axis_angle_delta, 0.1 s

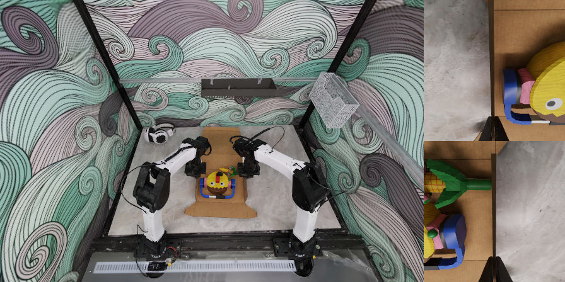R 300 -109 92, -1 1 -100, -5 -100 -1, 2. L 306 145 90, -4 0 -100, -5 -100 0, 3. Camera -128 62 890, 65 0 -76, -1 -100 -1

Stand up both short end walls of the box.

right position: -0.2 -0.1 -0.3; rotation: -0.82 0.20 -0.53 1.8; gripper: 2.6
left position: 0.4 0.2 -0.3; rotation: 0.80 -0.60 0.01 1.8; gripper: 2.6
